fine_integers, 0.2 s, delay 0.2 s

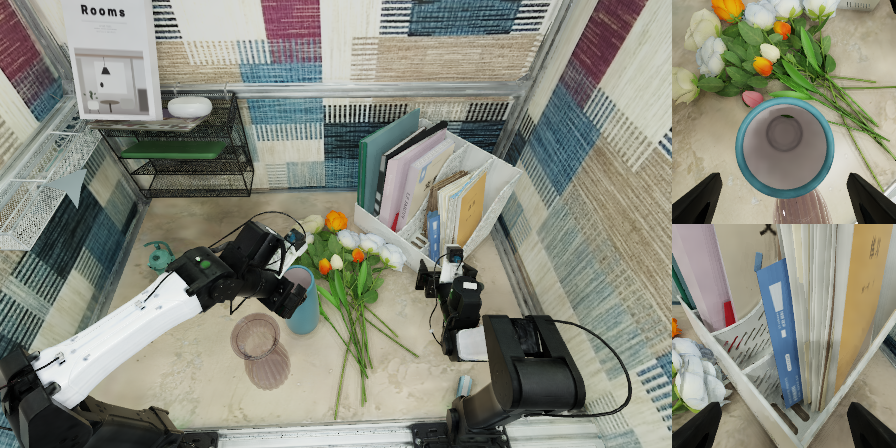R 376 -323 116, 97 -6 -23, -5 -100 2, 92. L 268 55 221, 40 -36 -84, -68 -74 0, 92. Camera -109 -34 886, 63 -3 -78, -4 -100 0
37599,-32342,11628,24261,-447,19130,9240,26765,5495,22125,26447,-10316,7685,9240

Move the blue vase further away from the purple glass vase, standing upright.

37600,-32342,11632,24260,-447,19132,9240,28279,3991,19594,26215,-10353,7951,9240
